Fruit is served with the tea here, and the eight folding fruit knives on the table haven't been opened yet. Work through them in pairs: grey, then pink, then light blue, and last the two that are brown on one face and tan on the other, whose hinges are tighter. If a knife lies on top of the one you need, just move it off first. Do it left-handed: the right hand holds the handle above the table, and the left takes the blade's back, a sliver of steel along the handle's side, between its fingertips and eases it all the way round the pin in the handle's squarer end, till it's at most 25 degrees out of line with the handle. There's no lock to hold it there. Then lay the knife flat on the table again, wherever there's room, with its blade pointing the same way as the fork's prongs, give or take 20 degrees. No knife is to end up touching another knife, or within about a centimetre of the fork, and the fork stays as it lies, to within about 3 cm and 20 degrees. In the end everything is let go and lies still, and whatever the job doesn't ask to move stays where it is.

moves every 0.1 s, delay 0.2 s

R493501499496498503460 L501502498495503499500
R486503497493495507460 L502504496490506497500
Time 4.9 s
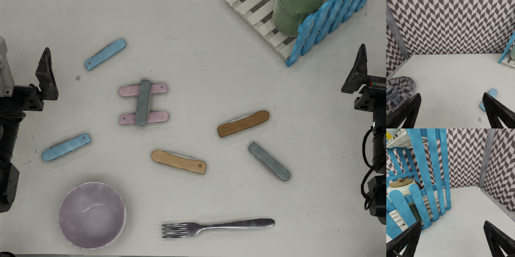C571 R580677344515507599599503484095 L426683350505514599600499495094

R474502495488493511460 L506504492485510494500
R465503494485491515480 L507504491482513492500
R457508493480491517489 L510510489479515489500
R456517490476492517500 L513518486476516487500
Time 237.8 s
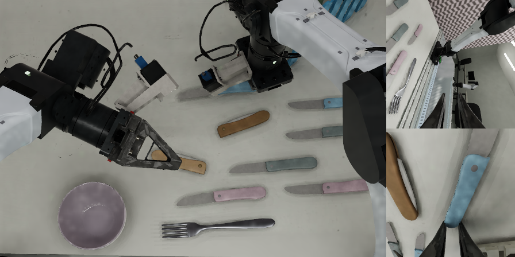C571 R529710345504600498466504594020 L493663293590520460509404473020

R500502498
R500502498
R500502498
R500502498
R500502498
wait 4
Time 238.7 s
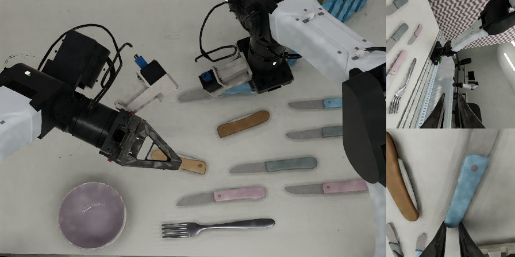C571 R530710344504600497466504594020 L493663293590520460509404473020

R500500500500500500517
R500499500500500500517
R500499500500500500515
R500498500
R500492500
R500486500
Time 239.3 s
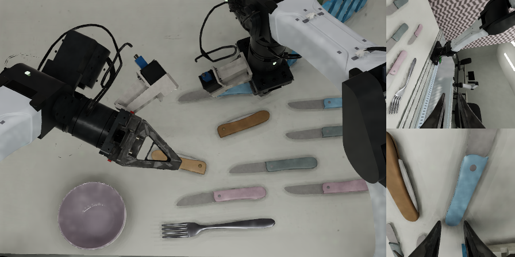C571 R530710344504600497466504594035 L493663293590520460509404473020

R499472501
R498459504
R499460499502505502500
R502466491502511501500
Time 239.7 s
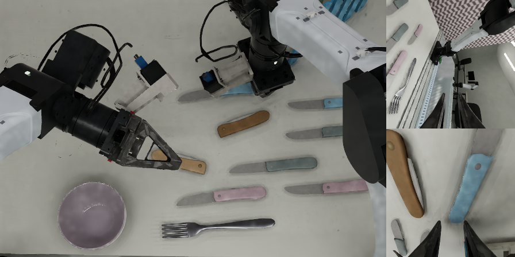C571 R530707344505600495466506594035 L493663293590520460509404473020

R506474478502517501500
R506475473504521502500
R503476481505517503500
R498482489508516504500
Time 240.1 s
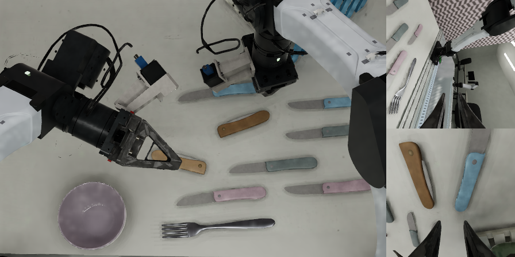C571 R533703338506599491479510597035 L493663293590520460509404473020

R495489493508514504500
R496494490507514503500
R494492493508512503500
R492488500508508504500
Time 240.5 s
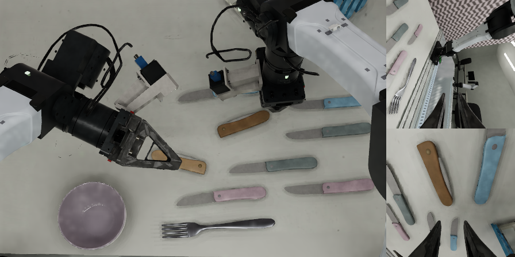C571 R535703331506599491495510599035 L493663293590520460509404473020

R491488504508506504500
R492490506508505504500
R493493503508505504500
R493493502507505504500
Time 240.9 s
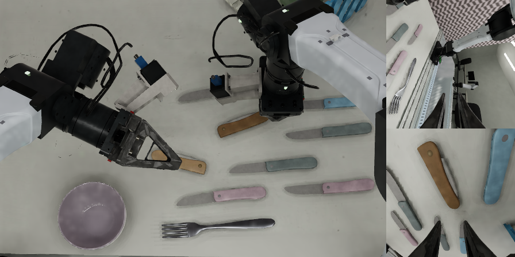C571 R535705329505600492504508600035 L493663293590520460509404473020

R492492503508504504500
R491490505508503504500
R492488506508502504500
R492486507507500504500
